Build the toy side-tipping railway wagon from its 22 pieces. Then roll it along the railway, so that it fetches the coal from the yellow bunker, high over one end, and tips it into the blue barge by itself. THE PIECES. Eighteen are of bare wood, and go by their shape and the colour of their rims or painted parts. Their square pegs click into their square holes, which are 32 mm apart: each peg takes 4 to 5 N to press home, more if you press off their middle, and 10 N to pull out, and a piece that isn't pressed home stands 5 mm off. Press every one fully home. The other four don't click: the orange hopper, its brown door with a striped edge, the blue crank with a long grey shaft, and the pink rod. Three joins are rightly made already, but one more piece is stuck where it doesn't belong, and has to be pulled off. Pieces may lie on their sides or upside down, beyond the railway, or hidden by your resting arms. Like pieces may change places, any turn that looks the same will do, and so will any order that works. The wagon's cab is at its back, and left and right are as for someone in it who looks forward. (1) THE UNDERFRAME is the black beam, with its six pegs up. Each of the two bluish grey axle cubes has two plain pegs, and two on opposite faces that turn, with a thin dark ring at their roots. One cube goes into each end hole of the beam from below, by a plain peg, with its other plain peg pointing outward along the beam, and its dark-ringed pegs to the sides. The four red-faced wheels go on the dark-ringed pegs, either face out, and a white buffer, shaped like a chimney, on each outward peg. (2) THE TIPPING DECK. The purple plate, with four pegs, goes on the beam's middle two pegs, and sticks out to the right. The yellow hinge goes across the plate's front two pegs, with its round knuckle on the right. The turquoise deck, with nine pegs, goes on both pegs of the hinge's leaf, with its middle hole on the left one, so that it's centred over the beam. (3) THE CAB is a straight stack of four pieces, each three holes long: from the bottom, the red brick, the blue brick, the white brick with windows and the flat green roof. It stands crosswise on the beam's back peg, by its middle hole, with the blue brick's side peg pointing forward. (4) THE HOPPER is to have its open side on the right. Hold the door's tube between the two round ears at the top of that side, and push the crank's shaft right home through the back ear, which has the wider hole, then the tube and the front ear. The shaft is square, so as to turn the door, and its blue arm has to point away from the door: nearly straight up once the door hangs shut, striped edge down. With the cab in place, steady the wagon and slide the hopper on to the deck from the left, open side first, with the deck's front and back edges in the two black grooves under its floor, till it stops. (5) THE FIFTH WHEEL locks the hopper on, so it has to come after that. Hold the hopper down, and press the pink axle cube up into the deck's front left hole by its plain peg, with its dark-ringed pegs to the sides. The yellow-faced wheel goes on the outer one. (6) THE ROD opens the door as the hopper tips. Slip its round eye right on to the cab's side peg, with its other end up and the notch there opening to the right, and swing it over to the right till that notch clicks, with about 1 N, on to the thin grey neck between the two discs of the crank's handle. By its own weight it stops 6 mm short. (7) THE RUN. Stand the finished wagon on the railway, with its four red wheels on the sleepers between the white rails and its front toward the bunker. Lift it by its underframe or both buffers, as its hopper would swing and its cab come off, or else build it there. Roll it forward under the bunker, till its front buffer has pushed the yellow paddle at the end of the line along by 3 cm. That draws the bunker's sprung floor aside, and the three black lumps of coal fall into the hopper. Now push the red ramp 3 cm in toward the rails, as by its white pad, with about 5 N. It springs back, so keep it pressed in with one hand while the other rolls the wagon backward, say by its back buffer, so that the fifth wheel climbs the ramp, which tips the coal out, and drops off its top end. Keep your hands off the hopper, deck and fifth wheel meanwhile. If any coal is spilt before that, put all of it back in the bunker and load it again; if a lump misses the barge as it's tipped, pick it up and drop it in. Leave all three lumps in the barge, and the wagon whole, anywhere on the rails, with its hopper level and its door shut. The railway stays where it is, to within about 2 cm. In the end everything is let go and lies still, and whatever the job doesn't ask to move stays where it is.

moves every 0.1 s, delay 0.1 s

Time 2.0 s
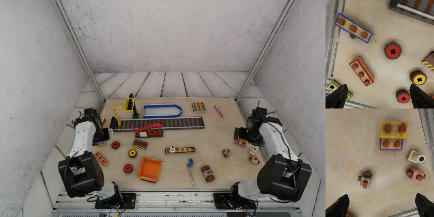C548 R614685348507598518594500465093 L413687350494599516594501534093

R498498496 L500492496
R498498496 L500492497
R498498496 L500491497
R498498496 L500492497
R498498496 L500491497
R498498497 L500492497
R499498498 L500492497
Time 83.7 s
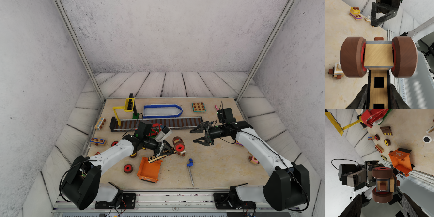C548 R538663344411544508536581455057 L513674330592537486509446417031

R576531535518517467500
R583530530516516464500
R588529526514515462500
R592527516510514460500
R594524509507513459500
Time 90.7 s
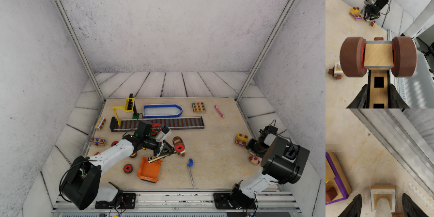C548 R641717346515597521575502434057 L513674330592537486509446417031

R500501497
R500501497
R500501497
R500501497
R500501497
R500501498
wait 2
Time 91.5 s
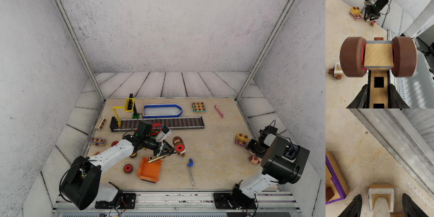C548 R641717346516597520575501434057 L513674330592537486509446417031

hold
R500500500499499501460
R500500499499500501460
R500500500500500501461
R500500500500500500471
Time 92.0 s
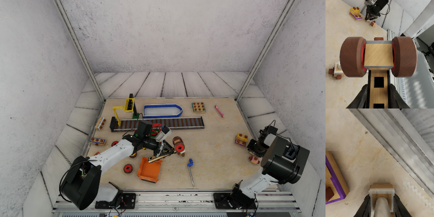C548 R641717346516597520575501434030 L513674330592537486509446417031

R500500500500500500471
R500500500499500500471
R500497500 L503496503503501498490
R500493500 L505493506507502497490
R500485500 L512490513515504495490
R500476500 L519486521523506492490
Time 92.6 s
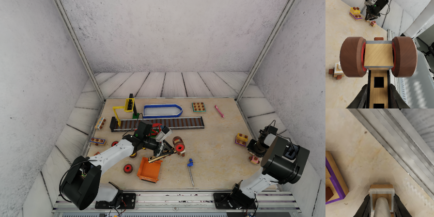C548 R641717345516597519575501433031 L513674330592537486508447416031

R495461503503499500490 L527490530528507491490
R490448508508499499490 L532495533531508490490
R476438512514497501490 L528501529527507492490
R461435516517496504490 L523504525523505493490
R444442522519493510490 L516499518518503494490
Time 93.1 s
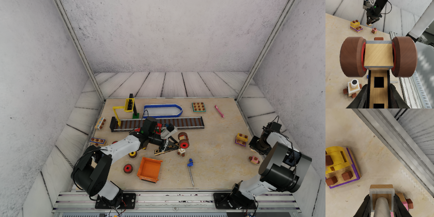C548 R637704346517595525576503435031 L520676338593533487498468405031

R433449526520492515490 L512495513513502495490
R423459529519490522490 L509492510510501496490
R417465530518490526490 L508493508507501497490
R413466527516489530490 L507495507506501498490
R410464523514488532490 L507495507505500498490
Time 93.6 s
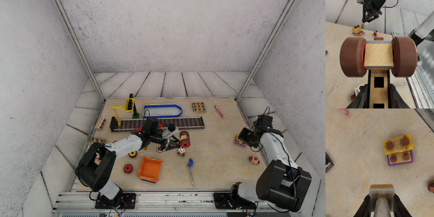C548 R612689355496589545581529449031 L522676340594532488495476403031

R409460513512487533490 L507496507505500499490
R408457507510486533490 L507496506505500499490
R409454498508484534490 L506496506504500499490
R410452491505483534490 L506496506504500499490
R414451481502482534490 L506496507504500499490
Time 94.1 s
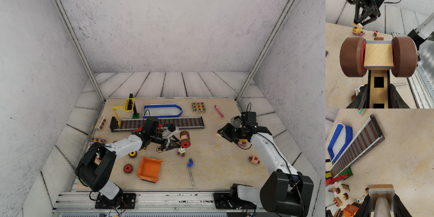C548 R578680358457577548572561466031 L523676340594532488495477403031

R415449474500481534490 L506496507504500499490
R424448468498481532490 L506496506504500499490
R431449465496480531490 L506496506504500499490
R449458469496484525490 L506496506504500499490
R462463475497487520490 L506496506504501498490
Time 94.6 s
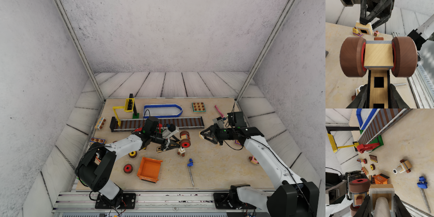C548 R549668348425558531553581477031 L523676340594532488496477403031

R477471485500492514490 L506496506504501498490
R486477492502494510490 L505497505504501499490
R492481496503496507490 L504498504503500499490
R494483497503497506490 L504498504
R494483498504497505490 L504498504
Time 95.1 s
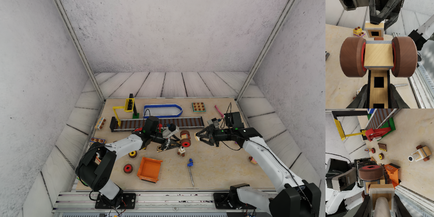C548 R543664343417551523546586476031 L523675341594531489495479402031

R494484498504497505490 L504498504
R495484498504497505490 L504498504
R494484498504497505490 L504498504
R494484498504497505490 L504498504
R495484498505497505490 L503498504
R495484498505497504490 L502499503
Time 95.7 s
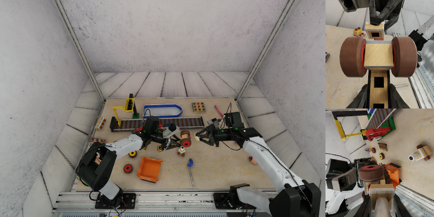C548 R543664343417551523545586475031 L524675341594531489495480402031

R495484498505496504490
R495484498505496504490
R495484498505496504490
R495484498505497504490
R495484498505497504490
R495485498505497504490
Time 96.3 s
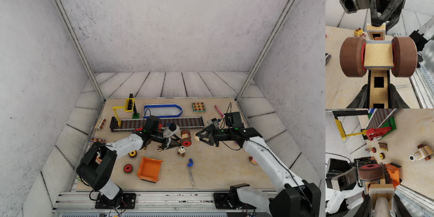C548 R543664343417550523545586475031 L524675342595531489495481402031

R495485499505497504490
R496486499504497504490
R496486499504497503490
R496487499504498503490
R496487500504498503490
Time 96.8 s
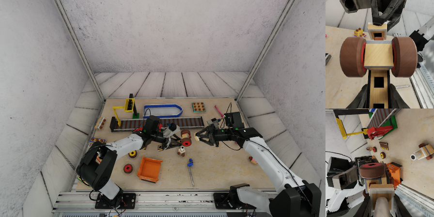C548 R542663343416549522544586476031 L524675342595531489495481402031

R496487499504498503490
R496487499504498503490
R496487499504498503490
R495486500504496503490
R493485500504494503490
R494486500504494503490
R495493499502495502490
R496498498501496501490
R497498498500497501490
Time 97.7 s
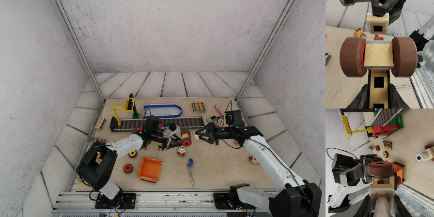C548 R541660344414547522543588480031 L524675342595531489495481402031

R497498498
R498498499
R498498499
R498498499
R498497499
R498497499
R498497499
R498497499
R498497499
R498497500
R498498500
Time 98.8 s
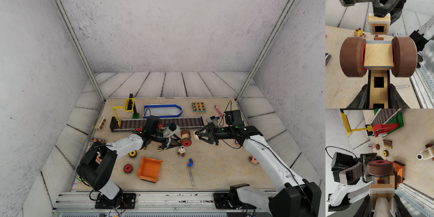C548 R541660343414547520543588481031 L524675342595531489495481402031

hold
hold
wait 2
R497501500
R495503500
R495503500
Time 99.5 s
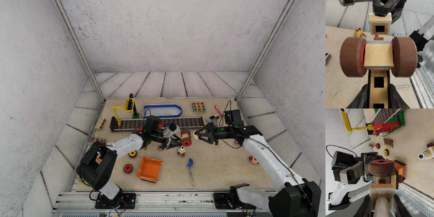C548 R540659343413546519543588482031 L524675342595531489495481402031

R495504502
R494507503
R496508503
R499509503499503500490
R502509504499504499490
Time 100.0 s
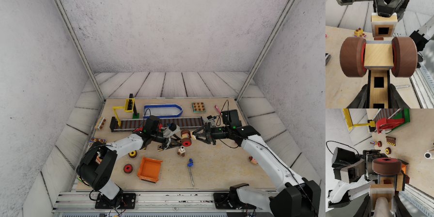C548 R537659342412545517542589484031 L524675342595531489495481402031

R502509503499504499490
R503507503499504499490
R503508503499504498490
R503507502499503498490
R503507502499503498490
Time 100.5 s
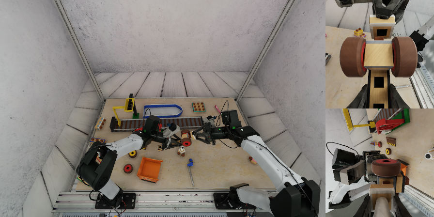C548 R537659343412544518542589483031 L524675342595531489495481402031

R503507502499503498490
R503507502499503498490
R503507502499503498490
R503507502499503498490
R502507502499503499490
R502505501
R501501501
R501498501
R501498501
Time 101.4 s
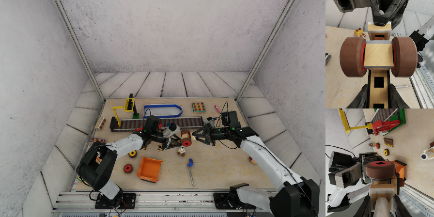C548 R538661343413546519542588480031 L524675342595531489495481402031

R501498501
R501498500
R501498500
hold
hold
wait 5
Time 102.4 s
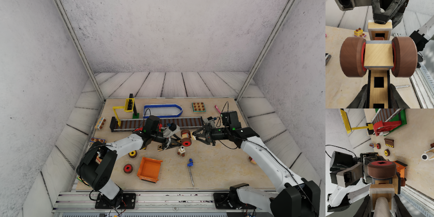C548 R538661343413545520542589481031 L524675342595531489495481402031

hold
R499501501
R497501501
R496503501
R494504500
R494503500
R496501500
R498500500
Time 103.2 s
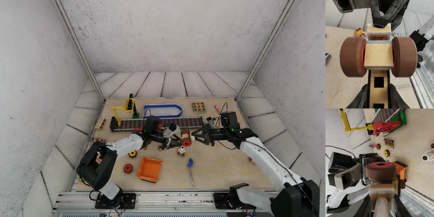C548 R537662343413545520542589481031 L524675342595531489495481402031

hold
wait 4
R498500498500499500490 L501498501501501499490
R498500496499498500490 L502496501
R498501495 L503495501502501498490
R498501494498497501490 L503494501
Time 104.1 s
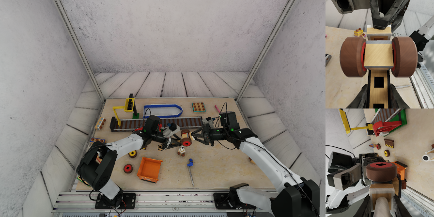C548 R536662343413545520542589481031 L524675342595531489495482402031

R498501495498497501490 L502495501
R499501495498498501490 L501495502
R499501495498498501490 L501495502
R499501495498498501490 L501495501
R499501495498498501490 L501495501
R499501495498498501490 L501495501
R499501495498498501490 L501495501
R499501495498498501490 L501495501
R499501495498498501490 L501496501
R499501496 L501496502
R499501496 L501496502
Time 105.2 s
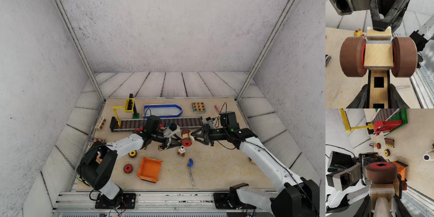C548 R536662343413545519542589482031 L524674342595530489494482402031

R499501496 L501496502
R499501496 L501496502
R499501496 L501496502
R499501496 L501496502
R499501497 L501496502
R499501497 L501496503
R500501497 L501496503
R499502497 L501497503
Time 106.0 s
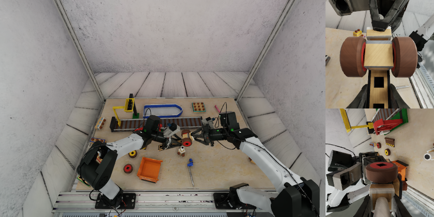C548 R536661343413545519542589482031 L525674341595530488493482402031

R499502497 L501497502
R499502497 L501497502
R499502497 L501497502
R499502497 L501497503
R499502497 L501497503
R499502497 L501497502
R499501498499500499490 L501498501
R499500499500502498490 L501499500500500499490
R498501498499501498490 L502494500502501498490
R497503496498500498490 L504490499504502497490
R494507493497499499490 L507483499507503494490
R491510490495498499490 L510476498509504492490
R489513488493496499490 L512469498512505490490
R488516486492495498490 L515461497514506488490
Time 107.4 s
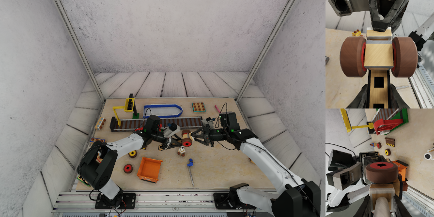C548 R536661342413545519541589482031 L525674341595529487492482402031

R488515486491495499490 L515460497515506488490
R487514485491494500490 L515459496516506487490
R488515484491494500490 L515459496516507487490
R488515483490494499490 L515459495516507487490
R489516484491494499490 L515460496515507487490
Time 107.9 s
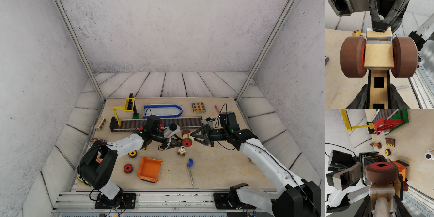C548 R535661342413545520541589481031 L525674341595529487492482402031

R489516485491495498490 L515462497515506488490
R492512491495496499490 L510473499511504491490
R494507496497498499490 L506483500506502495490
R496504500499500499490 L502493501503500498490
R499501503501502498490 L498503502499498501490
R499501503 L499503502
R499501503 L499502502
R498500502 L499502501
R498501502 L499502501
R498501502 L499502501
R498500502 L499502501
R498500502 L499502501
R498501502 L499502501
R496504497498499498490 L504491500504501497490
R493507491496498498490 L508479498508504493490
R490511486493496499490 L513466495513506489490
R486514480490493499490 L517453493518509485490
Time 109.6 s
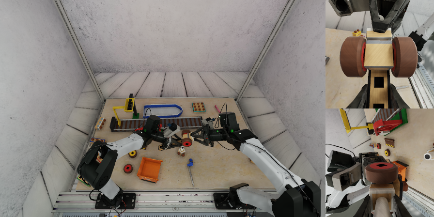C548 R535662342413545520542589481031 L525674341595530487493482402031

R488515481490493499490 L516455494517508485490
R488516482491494499490 L516456494517508486490
R488515482491494499490 L516456494516508486490
R489515482491494499490 L516456494517508486490
R488514482490493500490 L515456494517508486490
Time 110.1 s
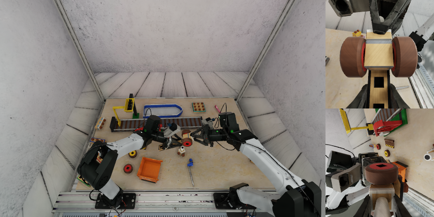C548 R535662342414546521542589482031 L525674341595529488493482402031

R488514482490493500490 L515456494517508486490
R489514482490493500490 L515456494517508486490
R488515482490493500490 L515456494517508486490
R489514482490493500490 L515456494517508486490
R489514482490493500490 L515456494517508486490
R489515482490493500490 L515456494517508486490
R489515483491494499490 L516456495516508486490
R488515482490493500490 L516454494517508485490
R488514481490493501490 L516453493518509485490
R487514480490492501490 L516453493518509485490
R487515479489492501490 L516453492519510484490
R488516480489492500490 L516454493518509485490
R489516481490493499490 L516455494517508486490
R491511487493495499490 L511467496513506489490
R494507492496497500490 L507479498508504493490
R497503497498499499490 L503490499504502497490
R499499501501501499490 L498502500500500500490
R500499501 L498504500499500501490
R501498502501502499490 L497506500498499502490
R501498502 L497506500
R501498502 L498506499
R501498502 L498505499
R501498502 L498506499
R501498502 L498506499
R501498502 L498506499
R501498502 L498505499
R501498502 L498505499
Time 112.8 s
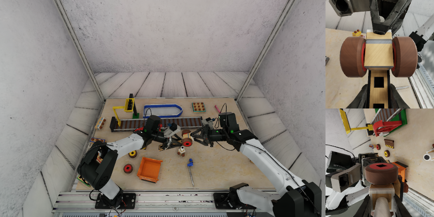C548 R535662342414546521543589482031 L525674341595529487493482402031

R501498502 L498506499
R501498502 L498506499
R501498503 L497505499
R501498503 L497505500
R501498503 L497506499
R501498503 L497506500
R501498503 L497506499
R500498503 L497505500
R501498503 L497506499
R500498502 L497506499
R500498502 L497506499
R501498503 L497506500
R500498502 L497506500
R500498502 L497505499
R500498502 L498505499
R500498502 L498506499
R500498502 L497505499
R501498502501500500524 L497505499
R500498502501500500524 L497505500
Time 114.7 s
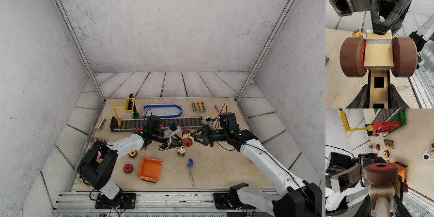C548 R535662342414547522543588481031 L525674341595530487493482402031

R500498502501500500521 L497505499
R500496504 L497505498
R501496505503501500500 L497505498
R501495506503501501500 L497505497
R501495506503501501500 L497505497
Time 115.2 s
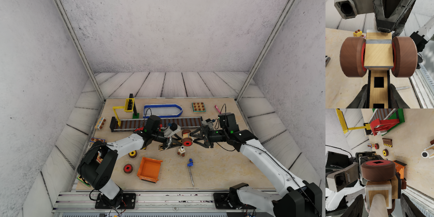C548 R535662341414548520544588479052 L525674342595530489494482402031

R501495506504501501500 L497505497
R501495506504501501500 L497505497
R501495506504501501500 L497505497
R501495506503501501500 L497505497
R501496507503501501500 L497505497
R500496506503500501500 L498505497
R500496506503500501500 L498504498
R500496506503501501500 L499503498
R501495506503501501500 L499502498
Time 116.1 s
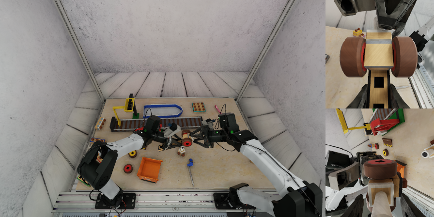C548 R535662341414548521544588479052 L525675341594531488494480402031

R500496506503501501500 L499502498
R500496506503501501500 L499502498
R500496506503501501500 L499502498
R501496506503501501500 L499502498
R500495507503501501500 L499502498
R501496506503500500500 L499502498
R501496506 L499502498
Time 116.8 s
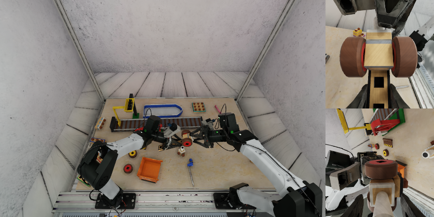C548 R535662341414547521544588480052 L525675341594531488494480402031

R501496505 L499502498
R500496505 L499502498
R500496505
R501496506
R501496506
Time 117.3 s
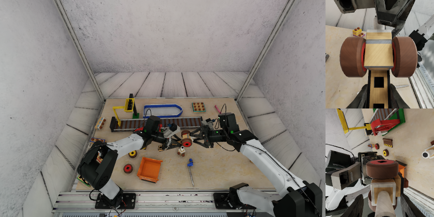C548 R535662341414547521544588480052 L524675341594531488494480402031

R501496506
R500496505
R500497505
R500498504
R500499504
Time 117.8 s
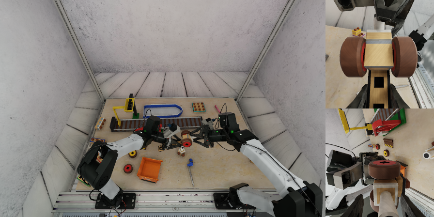C548 R535661341414547521543588481052 L524675341594531488494480402031

R500499504
R500499505 L496501498496498500490
R501499505 L491502496492497501490
R501499505 L481503490482492503490
R500499505 L473499486475488504490
R500499504 L466500479466483504490
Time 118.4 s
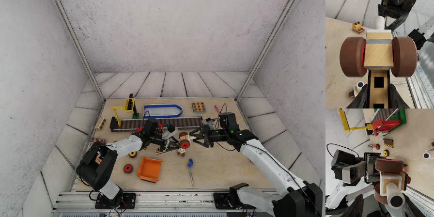C548 R535661341414547521544588481052 L520679339594533488499469405031

R500499504 L463504476460481505490
R500498504 L463511473455479505490
R500499504 L465515473453479505490
R500499504 L472513477462482503490
R500499504 L479510482472486501490
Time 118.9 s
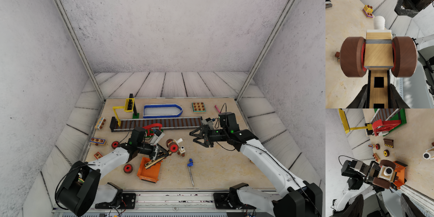C548 R535661341414547521544588481052 L505683329594535496523431432031

R500499504 L493501493493494498490
R500499504 L503493501510501496490
R500499504 L512484510528507494490
R500499504 L517478514541511493490
R500499504 L520475515548513492490
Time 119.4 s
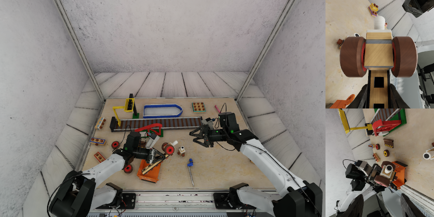C548 R535661342414547521544588481052 L502684327594533500525428436031

R500499503 L523471515553514491490
R503498501 L524466516556513490490
R506496500 L525462517559513489490
R513493498 L525461516559511488490
R518489495 L524461515559510488490
